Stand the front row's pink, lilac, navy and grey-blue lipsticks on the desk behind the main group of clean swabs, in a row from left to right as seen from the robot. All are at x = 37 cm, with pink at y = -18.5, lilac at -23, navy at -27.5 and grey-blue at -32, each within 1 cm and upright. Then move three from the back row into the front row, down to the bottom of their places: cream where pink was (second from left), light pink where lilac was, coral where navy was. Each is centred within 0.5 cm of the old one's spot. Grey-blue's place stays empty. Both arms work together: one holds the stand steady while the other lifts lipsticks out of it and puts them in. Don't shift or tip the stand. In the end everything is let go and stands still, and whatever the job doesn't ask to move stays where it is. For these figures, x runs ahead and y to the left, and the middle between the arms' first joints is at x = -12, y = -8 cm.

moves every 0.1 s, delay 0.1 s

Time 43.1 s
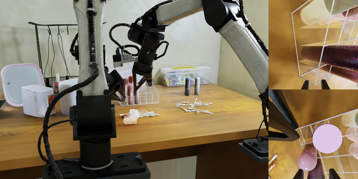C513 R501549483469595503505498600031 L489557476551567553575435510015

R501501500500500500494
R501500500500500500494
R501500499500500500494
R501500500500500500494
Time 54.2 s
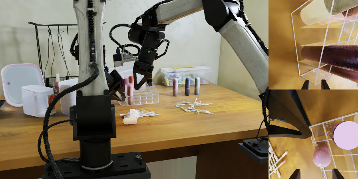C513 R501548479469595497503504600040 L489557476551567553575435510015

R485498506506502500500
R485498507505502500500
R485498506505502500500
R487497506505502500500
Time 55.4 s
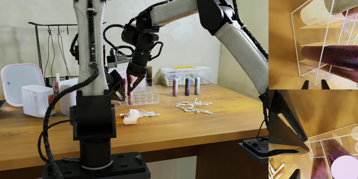C513 R496549480469595501504501600040 L489557476551567553575435510015

R500497503
hold
hold
hold
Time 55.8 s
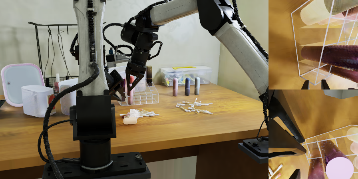C513 R495549481469595503504498600040 L489557476551567553575435509015

R501499499500500500495
R501499499499500500495
R501500499499500500494
R500499500500500500494
R500499499500500500494
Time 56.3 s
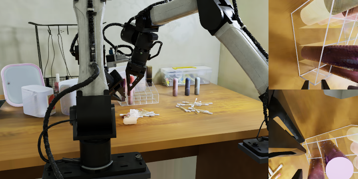C513 R495549481469595503504498600033 L489557476551567553575435509015

R501500499499500500494
R500500499500500500494
R500500499500500500494
R500500500500500500494
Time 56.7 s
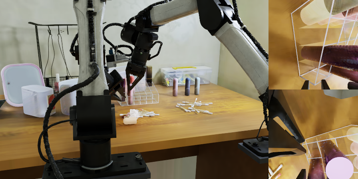C513 R495549481469595503504498600025 L489557476551567553575435509015

R501500500500500500494
R500500500500500500494
R500500500500500500494
R500499499500500500495
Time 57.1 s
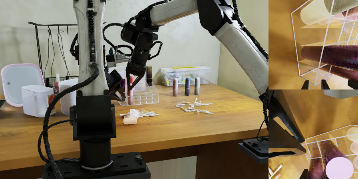C513 R495549481469595503505498600020 L489557476551567553575435509015

R500500500500500500495
R501498499499500500507
R501496498
R501492497500500501500
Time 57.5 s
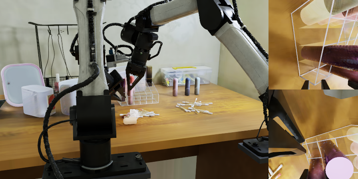C513 R495549481469595503505498600019 L489557476551567553575435509015

R502488497
R502482496501500502500
R503476496
R503469496502500504500
R503461495503499505500
R503451495505499506500
R504447494506499507500
R504456495505499506500
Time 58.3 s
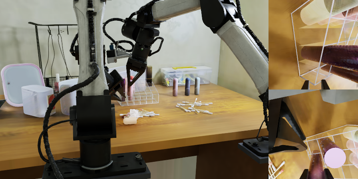C513 R495543481467594505505496600019 L489557476551567553575435509015

R503468495503499504500
R503480496501499503500
R503486496
R503486496
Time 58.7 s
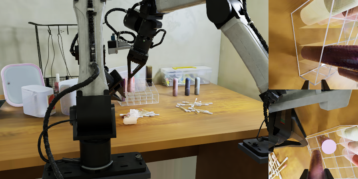C513 R496537480465593508505494600019 L489557476551567553575435509015

R502486496
R502487496
R501488496
R500490497
R500495498
hold
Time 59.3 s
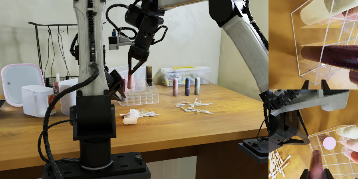C513 R496534479463593508505494600019 L489557476551567553575435509015

R500502500
R499502501
R499502501
R499502501
R499502501
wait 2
R500502501
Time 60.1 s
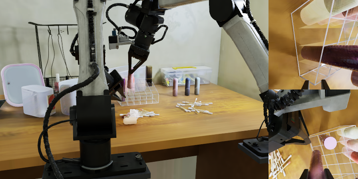C513 R496533479463593507504494600020 L489557476551567553575435509015

R500502500
R500503500
R500503500
R513502506499502498500
R526503511498503497500
R539502515497504496500
R549502518496506495500
R552501516495506494500
R551500512495504494500
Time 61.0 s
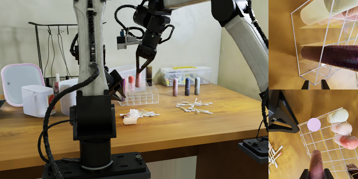C513 R505534486465593508509495599020 L489557476551567553575435509015

R549498510495503495500
R548496510495503495500
R543496517498504498500
R538496524501506500500
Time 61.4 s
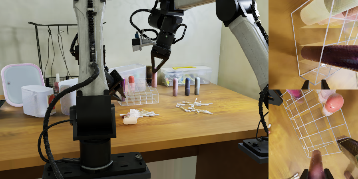C513 R520535491471595505514499599020 L489557476551567553575435509015

R532498529503506501500
R525506533503507502500
R517513535503507502500
R511520529501505502500
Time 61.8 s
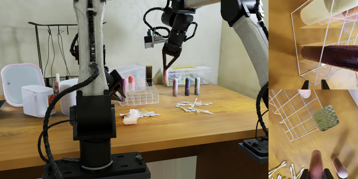C513 R530533500470595510521496598020 L489557476551567553575435509015

R505531523497503500500
R501535517495501498500
R500533515494501497500
R502529508493501497500
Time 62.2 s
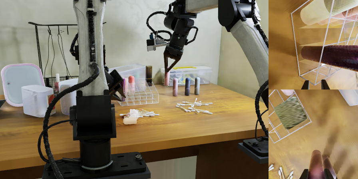C513 R531538506470595511524496597020 L489557476551567553575435509015

R504527503494501497500
R506526498493501497500
R507526498494501497500
R507526498494501497500
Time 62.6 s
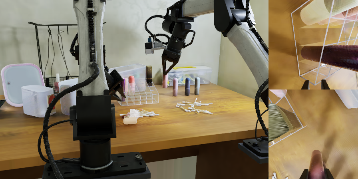C513 R530541509470595511524497597020 L489557476551567553575435509015

R507527497494501497500
R507530497494501497500
R507531497494501497500
R507532497494501497500
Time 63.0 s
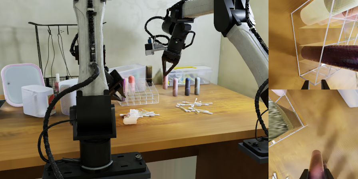C513 R531542508471595509524498597020 L489557476551567553575435509015

R506528500496501498500
R505526501496501498500
R505523502497501499500
R504521502497501499500
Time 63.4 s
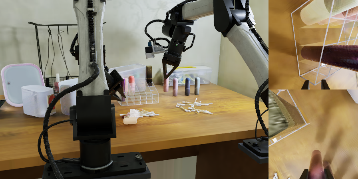C513 R531544507472596507524499597020 L489557476551567553575435509015

R504522502497501499500
R505521502497501499500
R504520501497501499500
R503515501
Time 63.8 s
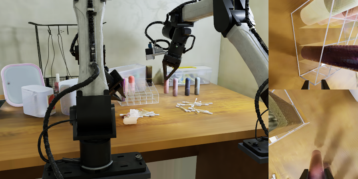C513 R532547507472596507524500597020 L489557476551567553575435509015

R501507500
hold
hold
hold
R499500500500500500514
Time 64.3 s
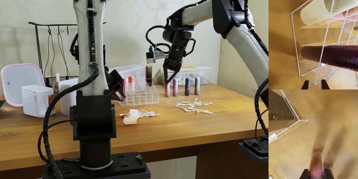C513 R533549507473596505525502597020 L489557476551567553575435509015

R499500500500500500513
R500500500500500499508
R500499499
hold
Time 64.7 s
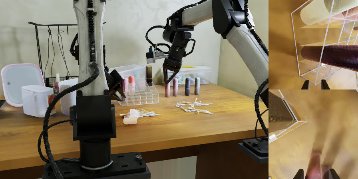C513 R532549508473596506525501597032 L489557476551567553575435509015

hold
R500492499501500500500
R500483499502500501500
R498466498507500503500
R497449497512500506500
R492444485513499507515
R486439476513497508515
R480441472513496509508
R472452467511495509500
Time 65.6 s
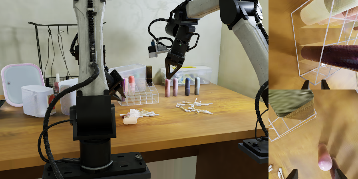C513 R533541502470595510523497597046 L489557476551567553575435509015

R469463463508495508500
R470468466506496508500
R468470476510493507500
R467471485513490507500
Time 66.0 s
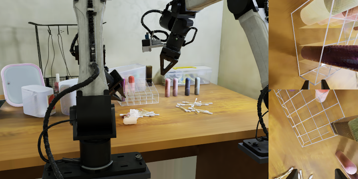C513 R525536491467594510516495599046 L489557476551567553575435509015

R463473495517485506500
R461475502520482505500
R459477509522479503500
R457480515523478502500
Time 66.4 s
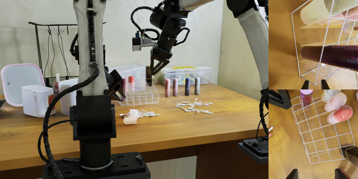C513 R515535487462592513501487599046 L489557476551567553575435509015

R455483520524478502500
R455491521523478501500
R469493516517484500500
R471493517516486500500
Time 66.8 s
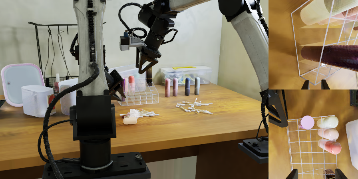C513 R502534489457589518480471594046 L489557476551567553575435509015

R473492518515488501500
R475491518514490502500
R478496515510493503500
R483497514506496503500
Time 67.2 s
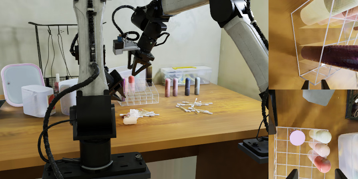C513 R496536493456587520469464588046 L489557476551567553575435509015

R484496515505498504500
R485495513504499504500
R489493509503499504500
R490492509503499504500
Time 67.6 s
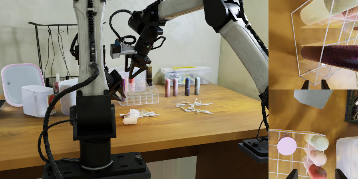C513 R494539496455587520467463587046 L489557476551567553575435509015

R490493508503499503500
R490494507502499503500
R491497506502499502500
R493496505
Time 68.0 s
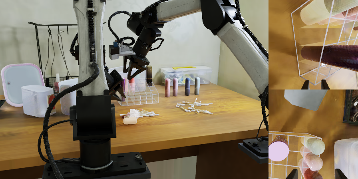C513 R492541497455587521467462587046 L489557476551567553575435509015

R494493503
R495490502502499503500
R495489502502499503500
R495489501502499503500
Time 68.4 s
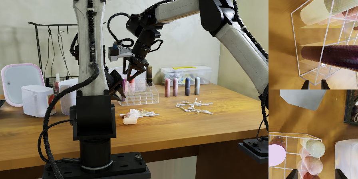C513 R492542498455587520467463587046 L489557476551567553575435509015

R495489501502499503500
R495490501502499502500
R496490502
R497492502
R500497500
